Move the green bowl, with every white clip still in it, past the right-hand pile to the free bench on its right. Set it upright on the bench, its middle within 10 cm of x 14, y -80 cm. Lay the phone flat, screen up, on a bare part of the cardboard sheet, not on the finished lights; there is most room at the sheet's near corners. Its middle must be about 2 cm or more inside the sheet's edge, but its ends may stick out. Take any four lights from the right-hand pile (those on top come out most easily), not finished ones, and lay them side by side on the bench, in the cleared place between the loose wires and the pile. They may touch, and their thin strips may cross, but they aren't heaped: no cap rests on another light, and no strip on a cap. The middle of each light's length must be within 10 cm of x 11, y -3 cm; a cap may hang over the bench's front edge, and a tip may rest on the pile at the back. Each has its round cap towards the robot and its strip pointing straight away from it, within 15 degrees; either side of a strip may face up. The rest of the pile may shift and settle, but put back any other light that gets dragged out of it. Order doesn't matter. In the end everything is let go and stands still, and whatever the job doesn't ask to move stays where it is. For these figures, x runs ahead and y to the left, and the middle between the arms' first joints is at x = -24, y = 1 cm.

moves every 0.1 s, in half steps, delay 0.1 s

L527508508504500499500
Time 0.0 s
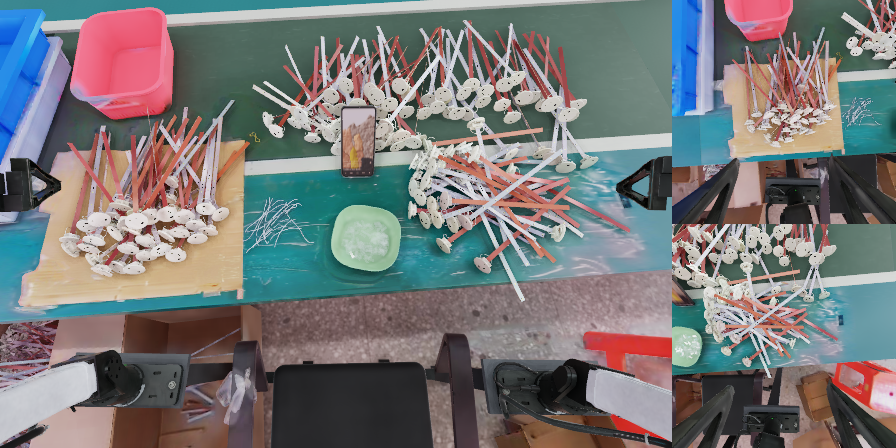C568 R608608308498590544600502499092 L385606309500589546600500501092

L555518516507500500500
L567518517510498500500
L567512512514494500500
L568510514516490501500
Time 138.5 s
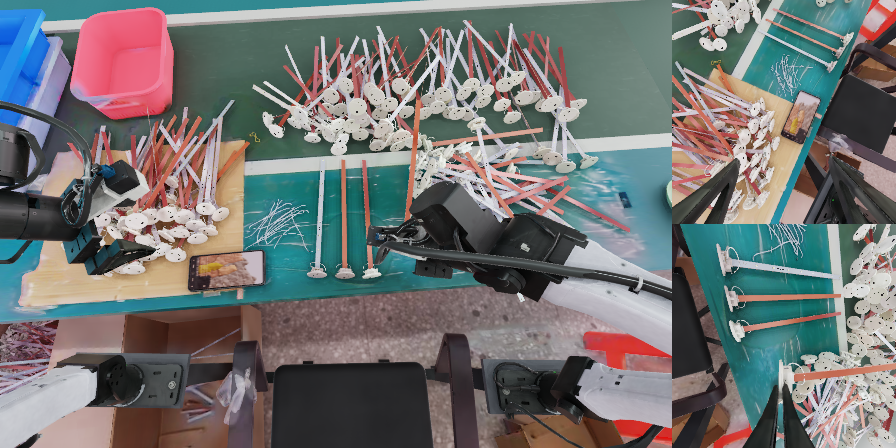C568 R529648301473589537511465593003 L418626301546585525549499413091

R487554453483472507498
R488556462482482510498
R493558466481488508498
R494552470482492505498
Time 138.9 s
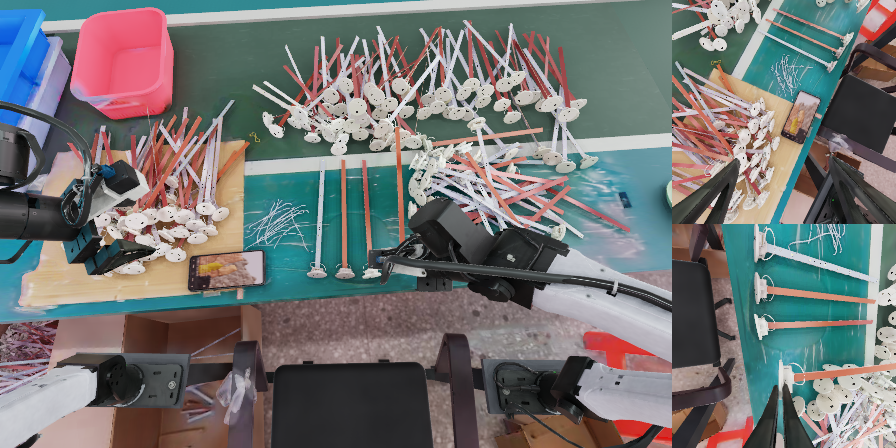C568 R529658296470591528501471596003 L418626301546585525549499413091

R493546476482492505498
R492538481483492507498
R493534483483494507498
R495528486485496506498
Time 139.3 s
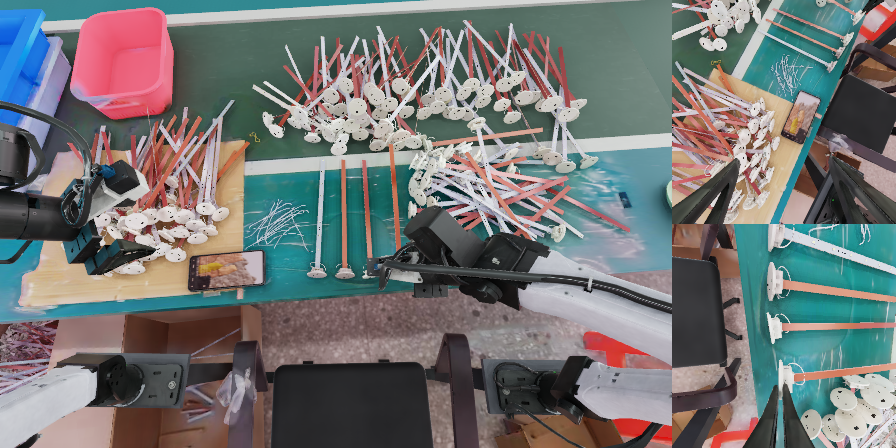C568 R529665293469593522500477597003 L418626301546585525549499413091

R495524489486496505498
R495522489487496506498
R495522489487496506498
R495524489487496506498
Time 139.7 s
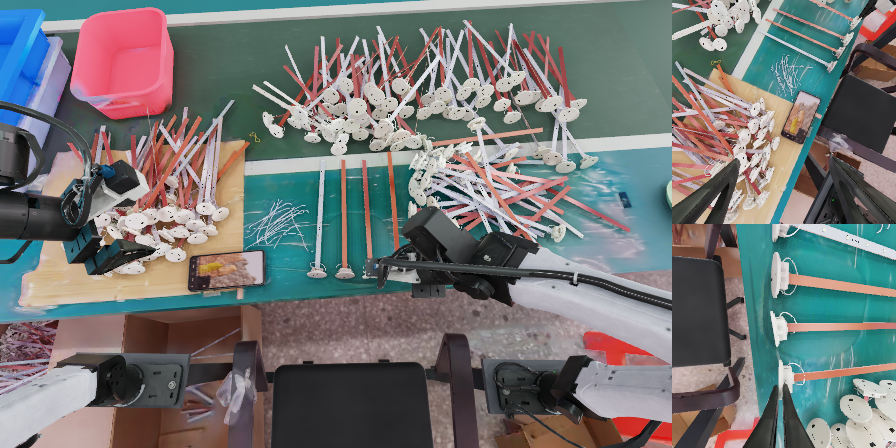C568 R529668293470593519500480598003 L418626301546585525549499413091

R496518491489496505498
R498512489490496507498
R496506491493496507498
R496506491493496507498
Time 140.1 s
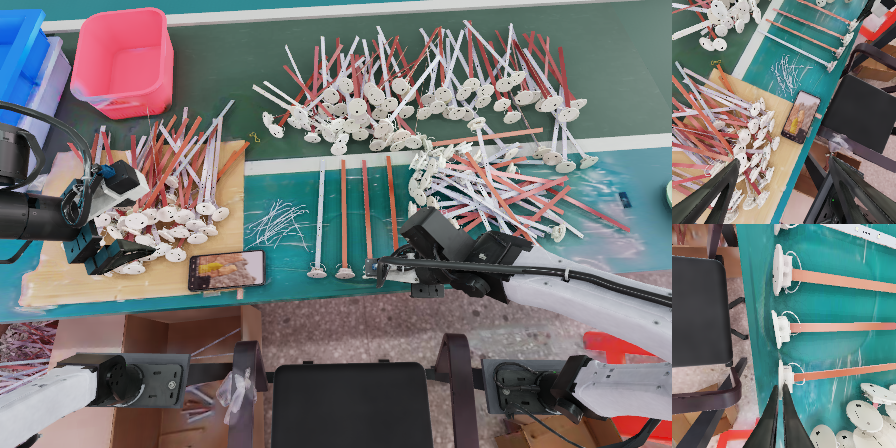C568 R529670293470594517500482598003 L418626301546585525549499413091

R496504491493496507498
R496504491493496507498
R496504491493496507498
R496504491493496507498
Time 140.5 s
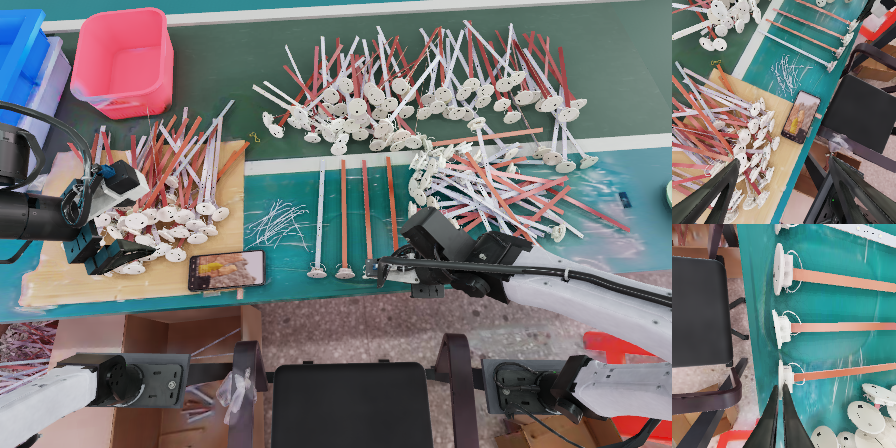C568 R529670293469594516500483598003 L418626301546585525549499413091

R496502491495496506498
R496502491495496506498
R496502491495496506498
R494502492495496506498
R494502492495496506498
R494502492495496506498
R494502492495496506498
R494502492495496506498
R497502492493498505498
R498502494495498503498
hold
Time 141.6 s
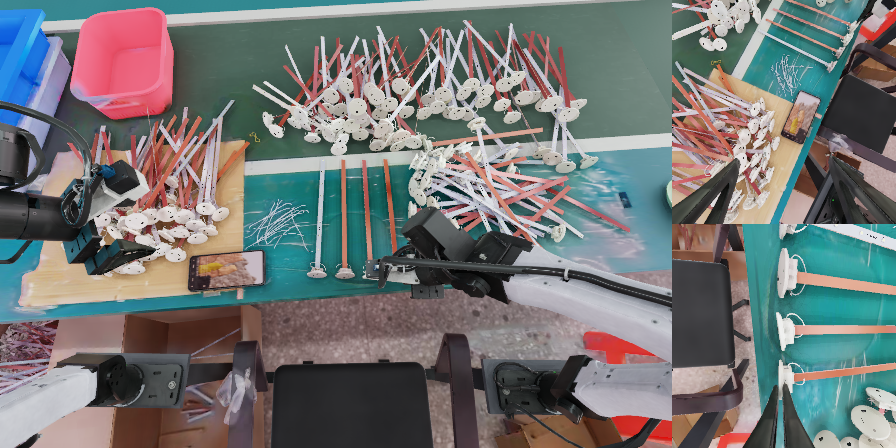C568 R528670292467593514499484599003 L418626301546585525549499413091

hold
hold
hold
R502502499498500501525
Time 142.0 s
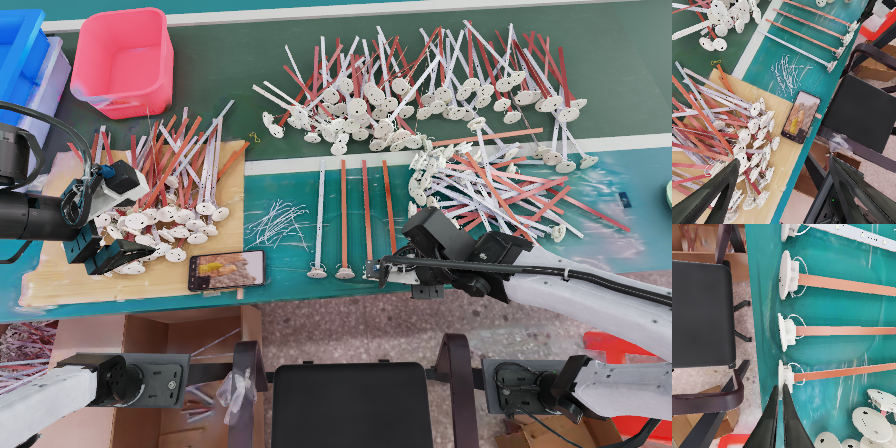C568 R528670292467593514498485599003 L418626301546585525549499413091

R502502499498500501525
R500500500500500500515
hold
hold
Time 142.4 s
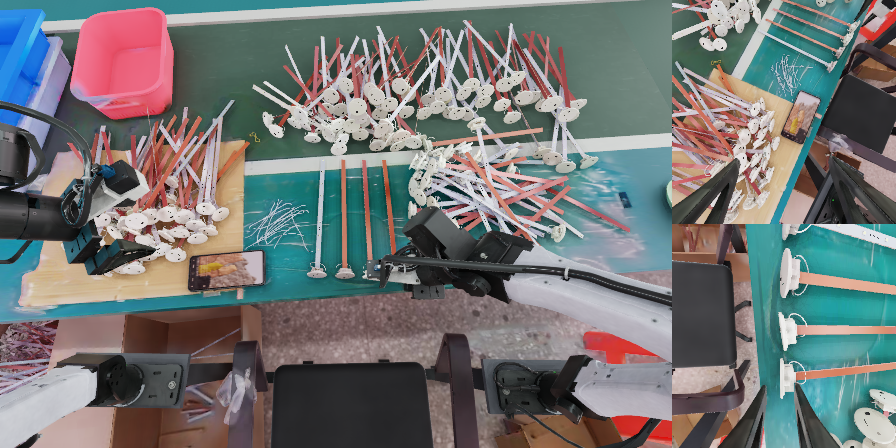C568 R528671292466593513498486599026 L418626301546585525549499413091

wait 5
R495466503508500509500
R491432508516500516500
R502396511517512525500
R514376510515522529500
R533390509501534523500
R542408508492544520500
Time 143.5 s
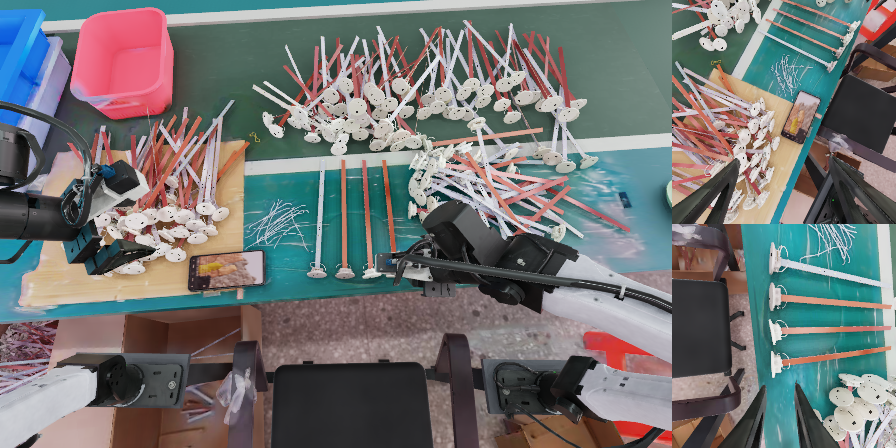C568 R530657292458588522505479598026 L418626301546585525549499413091

R541414510486548519500
R538408510486550522500
R537404511487552523500
R537406511487552523500
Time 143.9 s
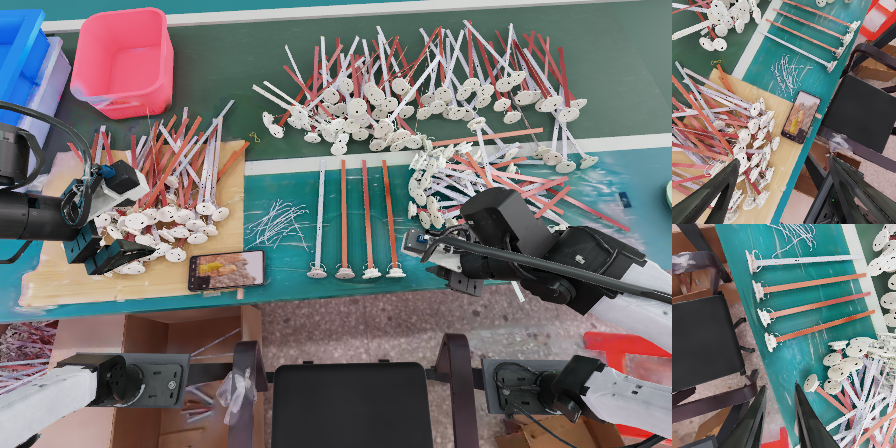C568 R539647293460588524529487595026 L418626301546585525549499413091

R537408508487550523500
R537410508489550522500
R522432507494534519500
R506452505499520516500
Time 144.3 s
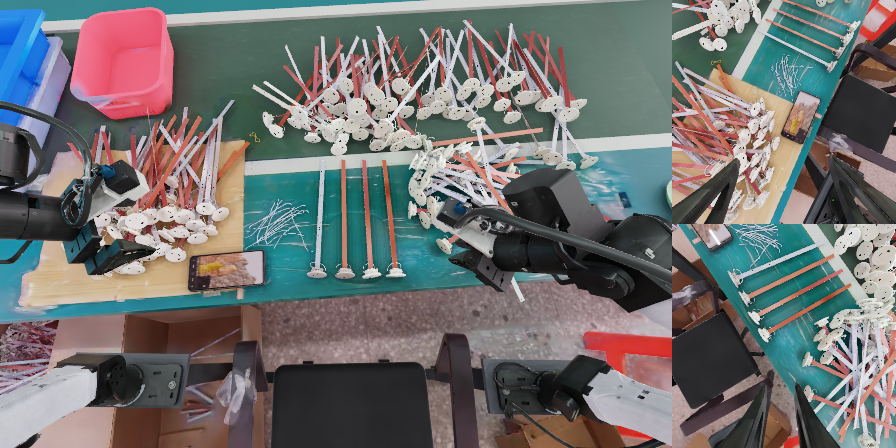C568 R546636294460587528552497585026 L418626301546585525549499413091

R498472501500510510500
R499476498500506507500
R499476498502504506500
R497476499502504506500
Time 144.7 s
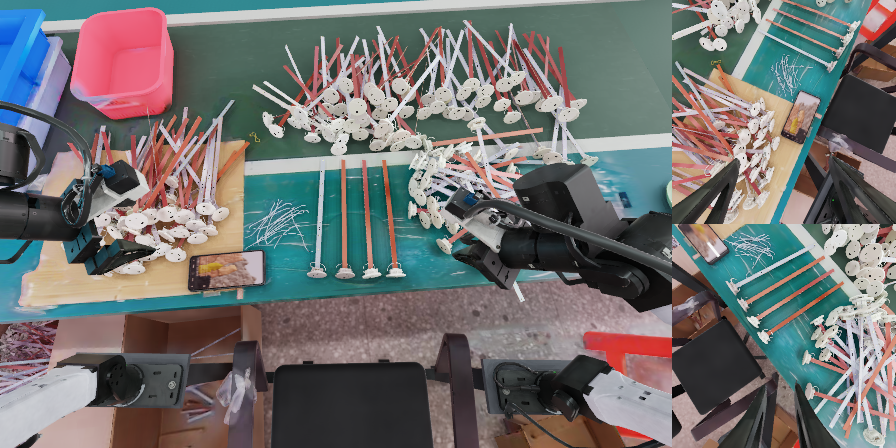C568 R546635294459587529557499582026 L418626301546585525549499413091

R498476501502504506500
R498474501503504505500
R498476501503502505500
R498474501503502505500
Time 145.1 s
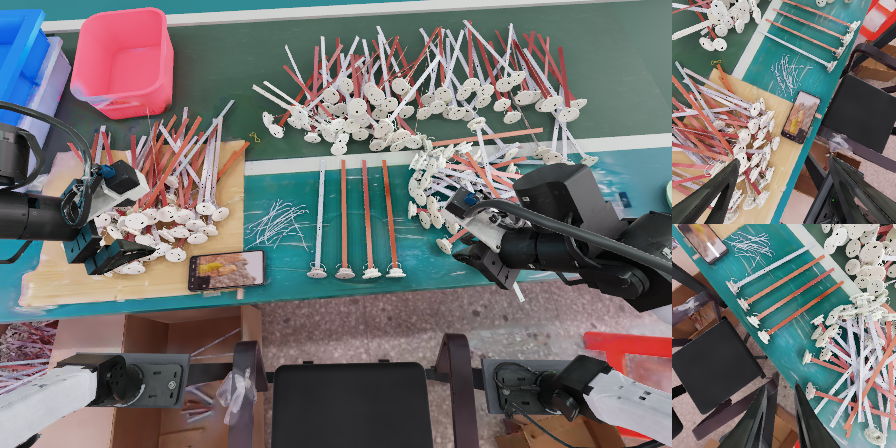C568 R546635294460587528557500582026 L418626301546585525549499413091

R498476501503502505500
R498476501503502505500
R498476501503502505500
R498476501503502505500
R498476501503502505500
R498476501503502505500
R498476501503502505500
R498480501503502505500
R497486499
R499490498
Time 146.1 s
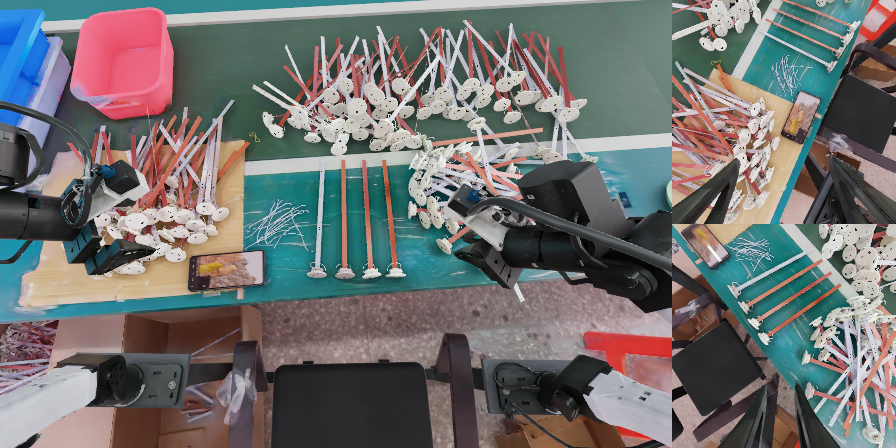C568 R546633294459586530557499582026 L418626301546585525549499413091

R500494500
R500494500
R499494498
R500494500
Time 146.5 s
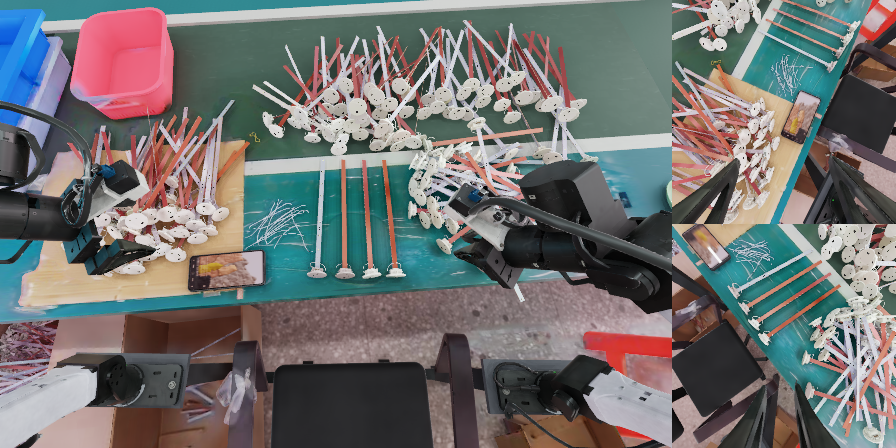C568 R546632294458586530558500582026 L418626301546585525549499413091

R500494500
R500494500
R499494498
R500494500
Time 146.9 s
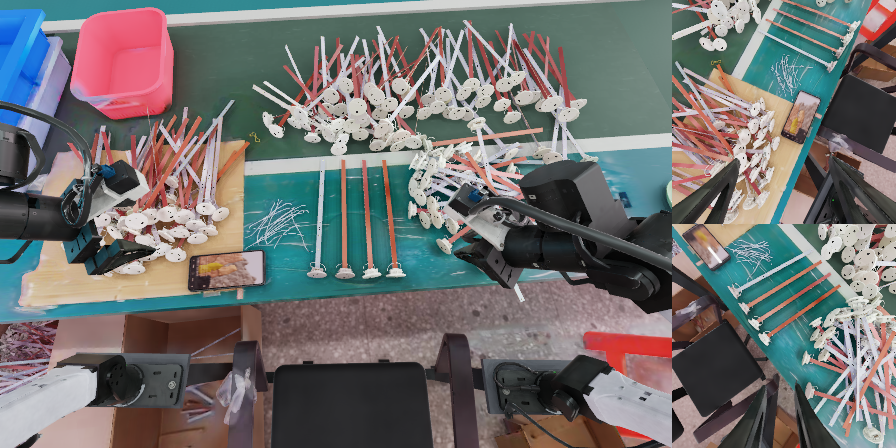C568 R546632294458586530558500582026 L418626301546585525549499413091

R500496500
hold
hold
hold
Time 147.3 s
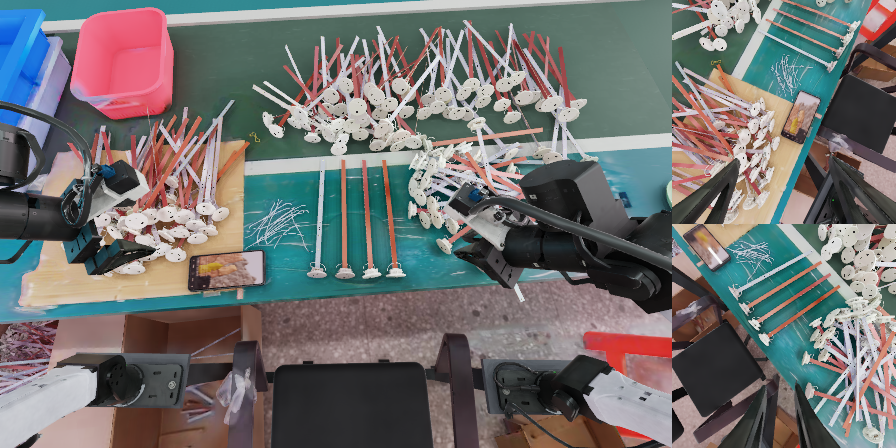C568 R546632294458586530558500582026 L418626301546585525549499413091

done
